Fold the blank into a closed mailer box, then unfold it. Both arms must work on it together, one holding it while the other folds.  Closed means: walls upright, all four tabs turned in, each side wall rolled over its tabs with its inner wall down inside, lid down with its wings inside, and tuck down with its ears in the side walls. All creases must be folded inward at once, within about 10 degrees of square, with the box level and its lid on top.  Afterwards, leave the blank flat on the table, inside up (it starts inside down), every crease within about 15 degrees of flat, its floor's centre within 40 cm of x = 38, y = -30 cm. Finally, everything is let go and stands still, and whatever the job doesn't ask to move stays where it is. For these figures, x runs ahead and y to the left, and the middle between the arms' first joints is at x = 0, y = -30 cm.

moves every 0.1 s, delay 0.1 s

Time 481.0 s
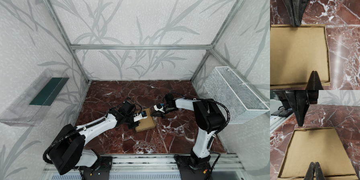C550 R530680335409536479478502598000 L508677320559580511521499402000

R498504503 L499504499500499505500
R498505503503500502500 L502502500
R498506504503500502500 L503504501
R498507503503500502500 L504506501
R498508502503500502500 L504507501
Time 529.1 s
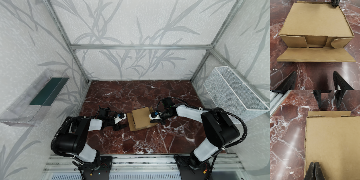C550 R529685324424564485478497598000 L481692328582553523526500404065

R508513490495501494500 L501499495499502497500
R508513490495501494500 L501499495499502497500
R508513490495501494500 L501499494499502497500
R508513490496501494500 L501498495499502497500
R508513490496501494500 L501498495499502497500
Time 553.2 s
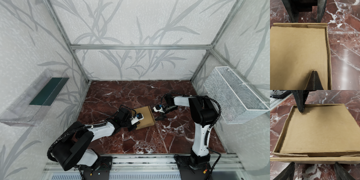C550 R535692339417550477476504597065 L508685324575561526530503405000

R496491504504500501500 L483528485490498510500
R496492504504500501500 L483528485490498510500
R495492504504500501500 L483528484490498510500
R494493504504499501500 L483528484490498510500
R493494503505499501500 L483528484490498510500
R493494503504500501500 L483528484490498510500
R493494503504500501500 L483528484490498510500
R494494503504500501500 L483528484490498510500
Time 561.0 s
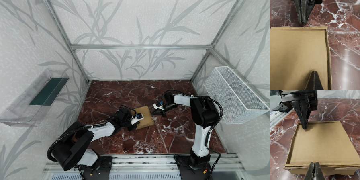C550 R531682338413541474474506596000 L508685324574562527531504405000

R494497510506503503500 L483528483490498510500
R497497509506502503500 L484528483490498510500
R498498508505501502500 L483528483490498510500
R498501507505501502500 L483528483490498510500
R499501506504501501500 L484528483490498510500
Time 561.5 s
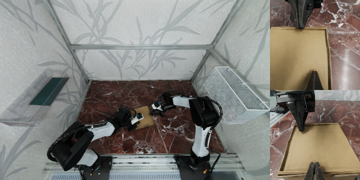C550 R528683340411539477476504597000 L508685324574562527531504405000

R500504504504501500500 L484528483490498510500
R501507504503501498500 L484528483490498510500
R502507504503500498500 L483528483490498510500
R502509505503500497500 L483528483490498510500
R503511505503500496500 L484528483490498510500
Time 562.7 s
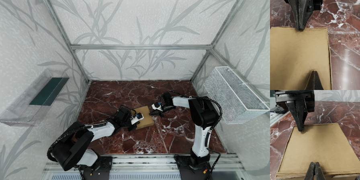C550 R528684340410538477477503597000 L508685324574562527531504405000

R504512505503501495500 L483528483490498510500
R504511505504500494500 L483528483490498510500
R504511505504500494500 L483528483490498510500
R504512505503501494500 L484528483490498510500
R504511505503501494500 L483528483490498510500
R504511505503501494500 L483528483490498510500
R504511505504500494500 L484528483490498510500
R504512505504500494500 L483528483490498510500
R504511505504500494500 L483528483490498510500
R504511505503501494500 L483528483490498510500
R504511505503501494500 L483528483490498510500
R504511505504500494500 L483528483490498510500
R504511505504500494500 L484528483490499510500
R504511505504500494500 L483528483490498510500
R504511505503501494500 L484528483490498510500
R504511505503501494500 L484528483490498510500
R504511505504500494500 L484528483490498510500
R504512505504500494500 L483528483490498510500
R504511505504500494500 L483528483490498510500
R504511505503501494500 L483528483490498510500
R504511505503501494500 L483529483490498510500
R505512505504501494500 L484529482489499510500
R506512506504501494500 L485529481489499510500
R508512506504501494500 L485529480489500510500
R508512506504501494500 L486529478489500510500
R509513506504500494500 L486529477489500509500
R510513506504500493500 L487529477489501509500
R510513506503501493500 L487530476488501510500
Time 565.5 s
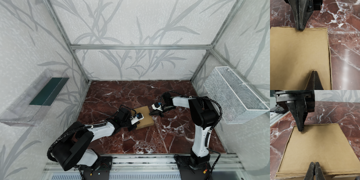C550 R528684340410538477477503597000 L508685324574562527531504405000

R509513506503501493500 L487529476488501510500
R509513506502501493500 L486529476488501510500
R509513506502501493500 L487529477489501509500
R509513506502501493500 L487528477489501509500
R508513506502501493500 L487529477489501509500
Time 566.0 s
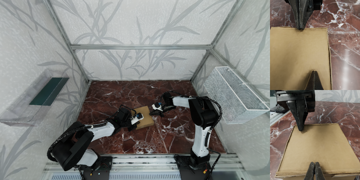C550 R528684340410538477476502597000 L508685324574562527531504405000

R508513506502501493500 L486529477488501510500
R508513506503501493500 L486530477488501510500
R508513506503501493500 L486529477489501510500
R508513506503501493500 L487529477489501509500
R508513506503501493500 L487529477489500509500
R508513506503501493500 L487529477489501509500
R507513506502501493500 L486530476488501510500
R507512505502501494500 L486529477488501510500
R506512505503501494500 L486529477488501510500
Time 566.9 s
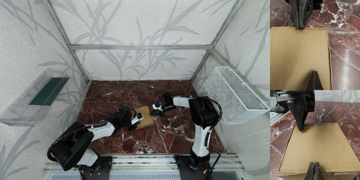C550 R529684340410538477476503597000 L508685324574562527531504405000

R505512505503501494500 L487529478489501509500
R505512505503501494500 L486529477489500509500
R505512504503501494500 L486529477489500509500
R504509504503500495500 L486530477488500510500
R502506503502500496500 L486530477488501510500
R501504502501500497500 L486529476488501510500
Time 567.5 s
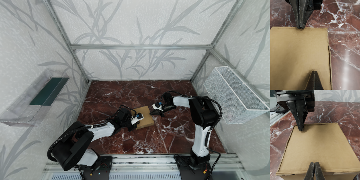C550 R529684340410538477477503597000 L508685324574561527531504405000

R500501501501500498500 L487529477488501509500
R499498500500500499500 L487529477488501509500
R498495499500500500500 L487528477489501509500
R498493500 L486529477489500510500
R498491500 L486529478489500510500
R498489500 L486529477488501510500
R498487500 L486529477488501509500
R498483500 L487529477488501509500
R498481500 L486529478488501509500
R498480499 L486529478488500510500
R498477500 L486529478489500510500
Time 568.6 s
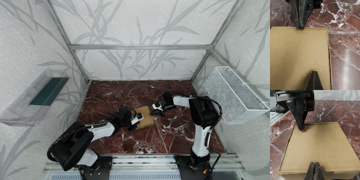C550 R529684340411539477477504597000 L508685324574561527531504405000

R497474500 L486529478489500509500
R497473501502500503500 L486529477488501509500
R496474501503500504500 L487529476488501509500
R496475502503500504500 L486530475488501510500
R496476502503500504500 L486529475488500510500
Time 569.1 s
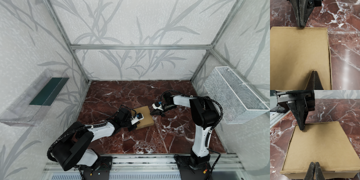C550 R530683339412541476477506597000 L508685324574562527531504405000

R496477502503500504500 L487529474488500510500
R496477502503500504500 L487529475488501509500
R495477502503500504500 L486529475488501509500
R495477502503500505500 L486529476488501509500
R495477502504500505500 L485529476488501509500
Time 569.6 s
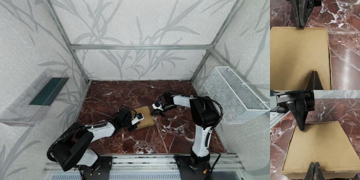C550 R530683339412541476477507597000 L508685324574562528531505405000

R495477502504500505500 L485529476488501509500
R495477502504500505500 L486529476488501509500
R495477502504500505500 L485529475488501509500
R495477502503500505500 L485529476488501509500
R496479502503500504500 L485529476488501509500
R496485501501500504500 L486529476488501509500
R496490500500500504500 L485529475488501509500
R496491500499500504500 L485529476488501509500
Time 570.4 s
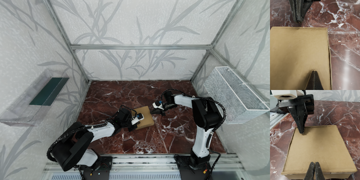C550 R530679340412541478477503597000 L508685324574562528531505405000

R497491500500500504500 L485530475488501509500
R496491500500500504500 L485529475488501509500
R496491500500500504500 L485530475488501509500
R496491500500500504500 L486529476488501509500
R496491500500500504500 L486529476488501509500
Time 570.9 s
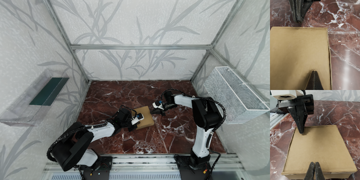C550 R530679340412541478477504597000 L508685324574562528531505405000

R496491500500500504500 L485529476488501509500
R497492500500500503500 L485529476488501509500
R498493500501500503500 L485529476488501509500
R498493500501500503500 L486529476488501509500
R498493500501500503500 L485529475488501509500
R497494499 L485529476488501509500
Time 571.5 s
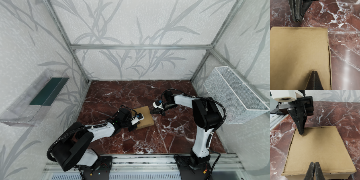C550 R530679340411540478478504597000 L508685324574562528531505405000

R497494499 L485529476488501509500
R498494499 L486529476488501509500
R498495499 L486529476488501509500
R498495499 L485529476488501509500
R498495498 L486530475488501509500
R498495499 L486530474488501509500
R498495498 L486530473487501509500
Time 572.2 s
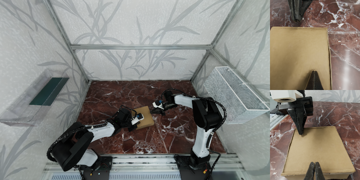C550 R530678340411540478478503597000 L508685324574562528531505405000

R498495498 L486530473487501510500
R498495498 L486529473487501510500
R498495498 L486529474488501509500
R498495498 L486529474488500509500
R498495498 L486529475488500509500
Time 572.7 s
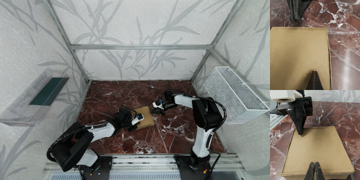C550 R530678340411540478478503597000 L509685323574561528531505405000

R498496499 L486529475488500509500
R499497499 L485529476488501509500
L485529476488501510500
L485529476487501510500
L485529476488501509500
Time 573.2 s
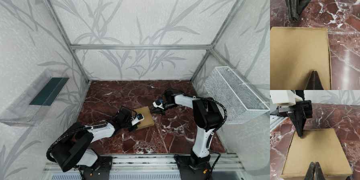C550 R529677340410538478478503597000 L509685323574561528532505405000

L485529476488501509500
L488524480490500508500
L490519484492500506500
L493514488494500505500
L495509491495500503500
L498504495497500502500
L501499498499500500500
L500497498
L500495498
L500493498
L500491498
L501488498
L502484499
L503481500
L503478501
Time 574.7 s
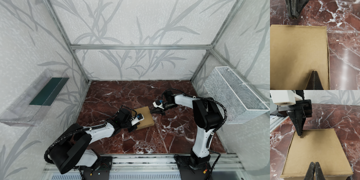C550 R529677340410538478478503597000 L508685322573563527532503405000

L503482501
L503486500
L503489500
L503489501
L504489501
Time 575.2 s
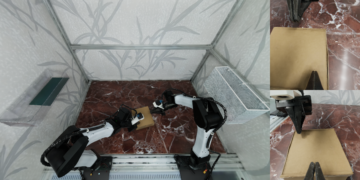C550 R529677340410538478478503597000 L508682322572564526532503405000

L504488502502501498500
L504488502502501498500
L504488502502501498500
L504488502502501498500
L504488502503501497500
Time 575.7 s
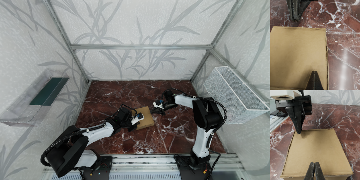C550 R529677340410538478478503597000 L508682322572564526532503405000

L504488502503501497500
L504488502503501497500
L504488502503501497500
L504488502503501497500
L504488502503501497500
L504489502502501497500
L504491502
L504493501
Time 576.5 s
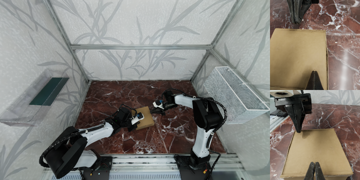C550 R529677340410538478478503597000 L508681322573563527532504405000

L503495500
L503496500
L503496500
L503495500
L503496500
L503495500
L503495500
L503496500
L503496500
L502503494498501499500
L501510489495502499500
L501515489495502499500
L500519489496502499500
L497523490495501501500
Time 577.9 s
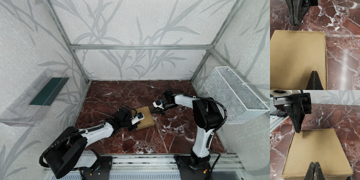C550 R529677340410538478478503597000 L509681322574562526532503405000

L494523491495500503500
L493522492495500504500
L491522493495499505500
L488525493494499506500
L486528493494498507500
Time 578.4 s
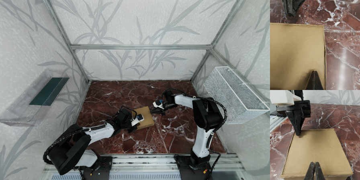C550 R529677340410538478478503597000 L508685321573564525531501405000

L486527494494498507500
L485527496493498507500
L484527497493498508500
L483527499492499508500
L484527499492499508500
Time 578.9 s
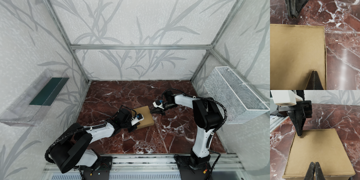C550 R529677340410538478478503597000 L508685322574563526532502405000

L484527499492499508500
L484527496491499508500
L485526496491500508500
L485526496491500507500
L485525497491500507500
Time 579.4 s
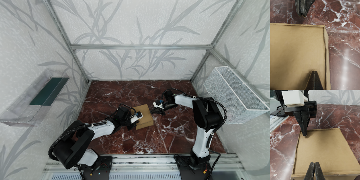C550 R529677340410538478478503597000 L507686326573563527533502406000

L486525494491500507500
L487525491491500508500
L488525489491500508500
L488525489491499508500
L488525489491499507500
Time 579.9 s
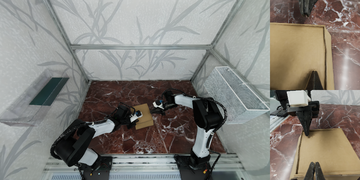C550 R529677340410538478478503597000 L506686328573563526532502405000

L488525489491499507500
L488525489491499507500
L488525489491499507500
L488525489491499507500
L488525489491499507500
L488524489492499507500
L488524489492499507500
L488524489492499507500
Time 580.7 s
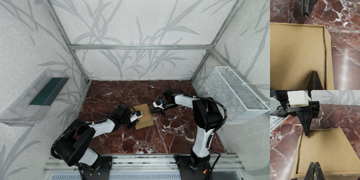C550 R529677340410538478478503597000 L506686328573563526532501405000

R504500494500506497500 L487524492492499508500
R509499488500513495500 L486524495492499508500
R512497486502519492500 L486524498492499507500
R512496495505522490500 L485524499492498507500
R512498502506524489500 L485524499492498508500
R513501504505526489500 L484524499492498508500
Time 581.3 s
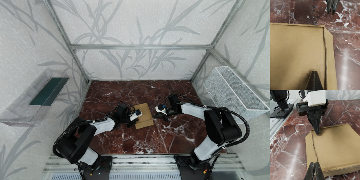C550 R533675329410543491493506600000 L506686330574563525531501405000

R514503503504527489500 L484525499492498508500
R514501503505527489500 L485524498492499508500
R507502503504528491500 L485525496492498508500
R500503502503530493500 L486525493492498508500
R496505502501531495500 L486525491492498508500
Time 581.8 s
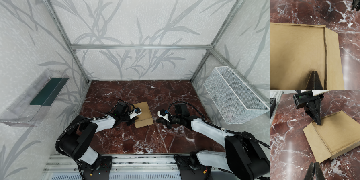C550 R538676322417554516521504598000 L505686333574563525531501405000

R496503504502534496500 L486525490492498508500
R497499508503536497500 L486525490491498508500
R498498508504537498500 L486525490491498508500
R499496509504539499500 L487525490491498508500
R501497509504540499500 L487524490491498507500
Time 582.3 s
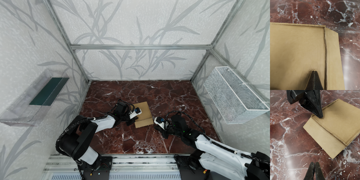C550 R534680312429561536547503588000 L505686333574563525531501405000

R499498513505540501500 L487525490491498507500
R496501516506540502500 L487525490492498507500
R494503518508540504500 L487524490492498507500
R491500518510539506500 L487524490492498508500
R488491520512537509500 L487524490492498508500
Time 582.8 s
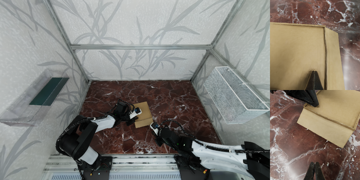C550 R530688306450567554572498569000 L505686333574563524530501405000

R485482522514534512500 L487525490492498508500
R484479521513530513500 L487524490492498508500
R489479519512523512500 L487524490492498507500
R491483516510520511500 L487524490492498507500
R492486513510517509500 L487524490492498507500
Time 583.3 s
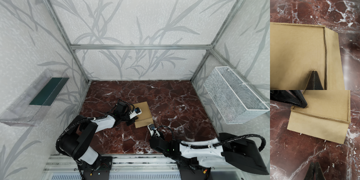C550 R527689307465563569587496548000 L505686333574563524530501405000

R489489510509516507500 L487524490492498508500
R489490508509516506500 L487524490492498508500
R490490508508516506500 L487524490492498507500
R493491508508514505500 L487523491492498507500
R497491508508511504500 L488523490492497507500
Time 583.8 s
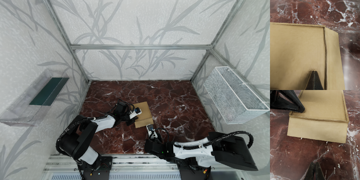C550 R523689308473560575594499535000 L505686333574563524530501405000

R499491509508509503500 L488523490492497507500
R499490509508507503500 L488523490492497507500
R497490508507506503500 L488523490492498507500
R496490508507505503500 L488523490492498507500
R496490508507505503500 L488523490492497507500
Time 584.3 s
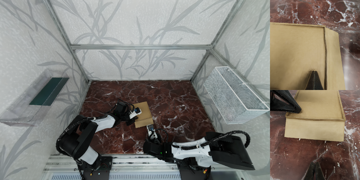C550 R524690308476559577595499531000 L505686334574563524530501405000

R496490508507504503500 L488523490492497507500
R496490508507504503500 L488523490492497507500
R496490508507504503500 L488523490492497507500
R496490508507504503500 L488523490492497507500
R496490508507504502500 L488524490492498507500
R496491507507504502500 L487524489492498508500
R496492506505503502500 L487524489492497508500
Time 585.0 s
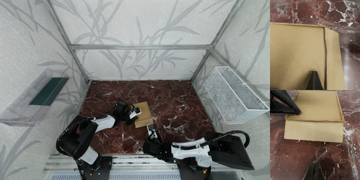C550 R524689308476558578596499530000 L505686334574563524530501405000

R497492504505503502500 L488523490492497507500
R497493504504502502500 L488523490492497507500
R497493504504502502500 L488523490492497507500
R497494504503502502500 L488523490492497507500
R497494504503502502500 L488523489492498507500
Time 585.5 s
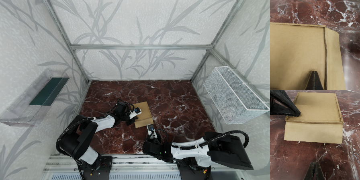C550 R524689309477556579596499529000 L505686334574563524530501405000

R497494504503502502500 L488523489492497508500
R497494504503502502500 L488524489492497508500
R497494504503502502500 L488523490492497507500
R497494504503502502500 L488523490492497507500
R498495503503502502500 L488523490492497507500
R499497502503502501500 L488523490492498507500
L488523489492498508500
L488523489492497507500
L488523490492497507500
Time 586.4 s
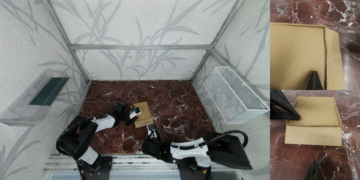C550 R523687310478554581596499527000 L505686334574563524530501405000

L488523490492497507500
L488523489492498507500
L488523489492498508500
L488523489492497507500
L488523490492497507500
L490519491493498506500
L492515493494498505500
L494511494496499504500
L497507496497499502500
L499503497498499501500
L501499499499500500500
L500497499
L500495499
L500493499
